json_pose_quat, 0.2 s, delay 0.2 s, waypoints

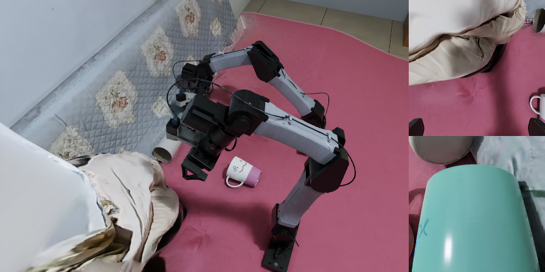R 489 -142 48, 5 63 -77, 87 -41 -27, 87. L 275 300 357, 46 1 -89, 2 -100 0, 92. Camera 31 801 1047, 27 -63 -73, -92 -40 0
{"right": {"position": [0.489, -0.142, 0.048], "rotation": [0.278, -0.817, -0.468, -0.192], "gripper": 0.087}, "left": {"position": [0.275, 0.300, 0.357], "rotation": [0.004, -0.971, -0.011, -0.239], "gripper": 0.092}}

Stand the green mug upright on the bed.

{"right": {"position": [0.505, -0.128, 0.079], "rotation": [0.280, -0.816, -0.468, -0.192], "gripper": 0.047}}
